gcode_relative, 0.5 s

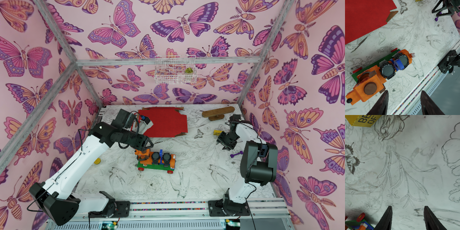R 319 -316 82, 8 23 -97, -61 -76 -24, 43. L 237 93 269, 18 -57 -80, -57 -73 39, 45. Camera -107 -27 906, 63 0 -77, -1 -100 -1

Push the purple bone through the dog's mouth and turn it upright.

T1 G91 G1 X-16.2 Y-57.2 Z-1.1 A-7.3 B3.5 C-22.3 S43.5
T2 G91 G1 X2.6 Y-6.7 Z27.5 A-17.0 B26.2 C13.1 S45.6
